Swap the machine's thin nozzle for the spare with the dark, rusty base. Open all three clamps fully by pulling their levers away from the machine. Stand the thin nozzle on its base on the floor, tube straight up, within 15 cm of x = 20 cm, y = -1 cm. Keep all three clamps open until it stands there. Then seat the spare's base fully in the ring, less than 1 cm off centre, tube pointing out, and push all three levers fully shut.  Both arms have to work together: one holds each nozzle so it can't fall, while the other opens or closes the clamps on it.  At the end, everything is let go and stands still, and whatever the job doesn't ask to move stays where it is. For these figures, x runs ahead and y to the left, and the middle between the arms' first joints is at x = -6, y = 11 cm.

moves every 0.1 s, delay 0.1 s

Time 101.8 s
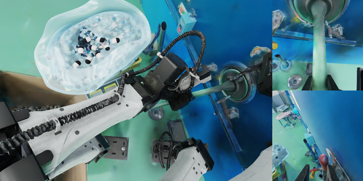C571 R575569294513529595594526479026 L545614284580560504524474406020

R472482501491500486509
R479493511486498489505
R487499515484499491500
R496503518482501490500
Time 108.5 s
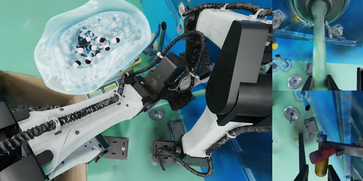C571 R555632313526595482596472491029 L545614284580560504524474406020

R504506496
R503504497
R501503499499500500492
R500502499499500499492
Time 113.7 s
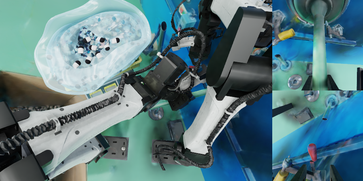C571 R558628326509598480535516592034 L545614284580560504524474406020

R493501498497499504500
R494501498497500504500
R495501498498500503500
R496501498
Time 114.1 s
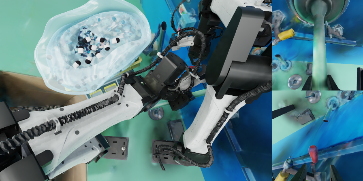C571 R557629326507597479534518592034 L545614284580560504524474406020

R498500498
hold
hold
hold
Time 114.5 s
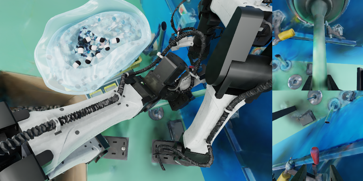C571 R557629326505597478534519592034 L545614284580560504524474406020

hold
R499507499500497501500
R498513498501495502500
R498518496501495502500
R499521497502497501500
R500519499503498500500
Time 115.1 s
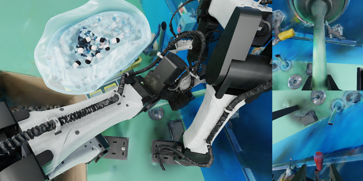C571 R556632323504597475530523593034 L545614284580560504524474406020

R501517499503499500500
R501511501503500500500
R502506503504500500500
R502503505504500500492
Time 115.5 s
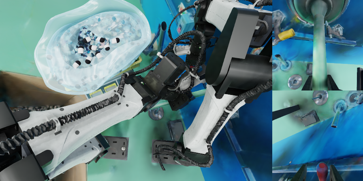C571 R556636321504596474529524593034 L545614284580560504524474406020

R502503504503500500492
R502502503503501500495
R502502503503501499500
R502502502
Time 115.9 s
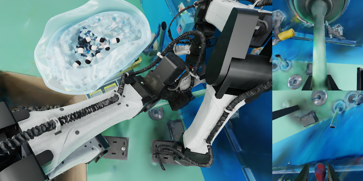C571 R556637322504597475528523593027 L545614284580560504524474406020

R502500502
R502498503502501499491
R501497502502500500491
R501497501501500500495
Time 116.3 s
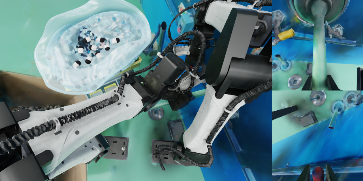C571 R556638322504597476529522593021 L545614284580560504524474406020

R501497500
R500497500
R500497500
R500497500501500500481
R500497500501500500481
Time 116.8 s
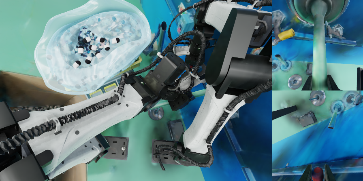C571 R556638322504597476528522593017 L545614284580560504524474406020

R500497501501500499486
R500497501501501499486
R500497501501501499486
R505498504502508495490
R508499506503514491490
R511499509505520488490
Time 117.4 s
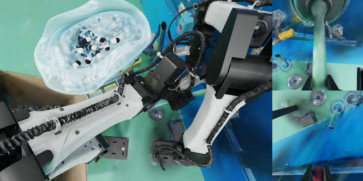C571 R556638322504597476528522594015 L545614284580560504524474406020

R513500511506526485490
R515500512507530482490
R515500513507532481490
R516499512506533480490
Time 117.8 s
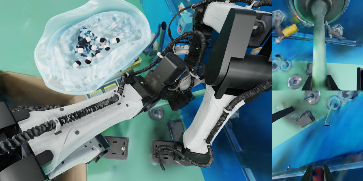C571 R557639324509597479541516590015 L545614284580560504524474406020

R517499511506534480490
R517498510505533480490
R517497509505532481490
R515496508504530483490
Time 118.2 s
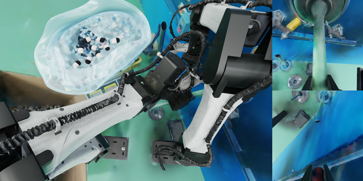C571 R559640327518597482560504580015 L545614284580560504524474406020

R514496507503527484490
R513495505503526486490
R512494504503524487490
R512494504503523488490
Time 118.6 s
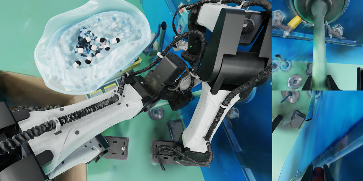C571 R562641329525595482573494568015 L545614284580560504524474406020

R512494503503523488490
R512493503504524488490
R514493504505527485490
R516494506506528484490
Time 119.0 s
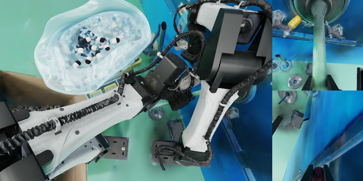C571 R562641329527594480577492564016 L545614284580560504524474406020

R517494508507529483490
R517494507507526484490
R517494507507523485490
R517494508507521486490
